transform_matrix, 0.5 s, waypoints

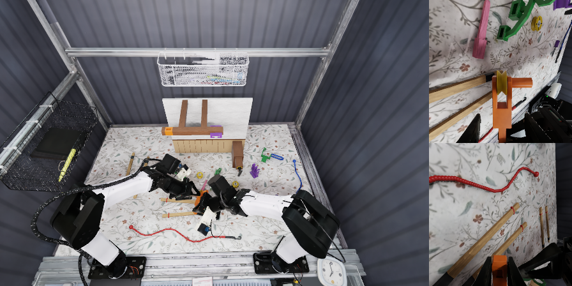R 182 13 79, 3 74 -67, 32 63 71, 15. L 246 27 89, -3 -66 -75, -4 -75 66, 44. Camera -131 -53 891, 64 -2 -77, -2 -100 0
right matrix: -0.949 0.315 0.027 0.182 0.230 0.626 0.745 0.013 0.218 0.713 -0.667 0.079; gripper: 0.015
left matrix: 0.999 -0.037 -0.026 0.246 -0.045 -0.747 -0.663 0.027 0.005 0.664 -0.748 0.089; gripper: 0.044

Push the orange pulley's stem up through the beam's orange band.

right matrix: -0.949 0.314 0.031 0.183 0.231 0.625 0.746 0.013 0.215 0.715 -0.665 0.081; gripper: 0.000
left matrix: 0.999 -0.040 -0.025 0.244 -0.046 -0.748 -0.662 0.013 0.008 0.662 -0.749 0.075; gripper: 0.045
